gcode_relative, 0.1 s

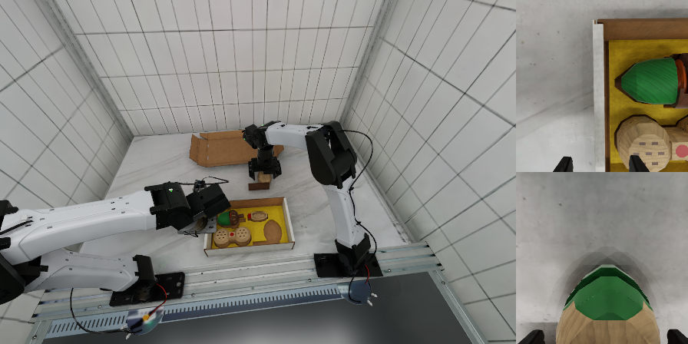R 368 -86 32, 8 -1 -100, -2 -100 1, 80. L 142 133 106, 40 -1 -92, -4 -100 -1, 36. Camera -164 -1 675, 66 -7 -75, -11 -99 0

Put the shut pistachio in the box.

T1 G91 G1 X0.3 Y0.2 Z-0.5 A0.0 B0.0 C0.0 S80.2
T2 G91 G1 X0.0 Y0.0 Z0.0 A0.0 B0.0 C0.0 S36.1
